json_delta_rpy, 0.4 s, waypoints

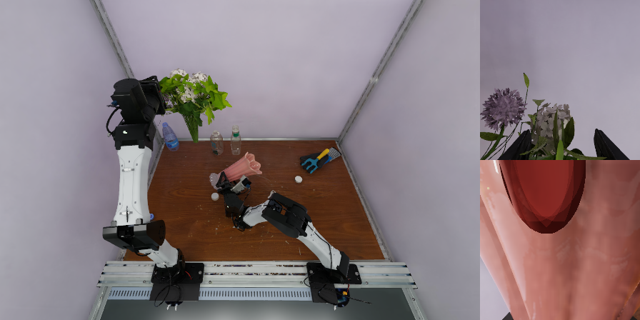R 392 124 120, 99 15 5, 12 -55 -83, 68. L 465 342 553, 100 5 -1, 1 0 100, 53. Camera -128 61 891, 63 0 -78, 0 -100 0

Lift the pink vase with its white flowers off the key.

{"right": {"position": {"x": 49.0, "y": 15.9, "z": -7.2}, "rotation": {"roll": -29.4, "pitch": -5.8, "yaw": 7.6}, "grip": 0.30}, "left": {"position": {"x": 0.0, "y": 0.0, "z": -0.2}, "rotation": {"roll": 0.0, "pitch": 0.1, "yaw": 0.0}, "grip": 0.15}}
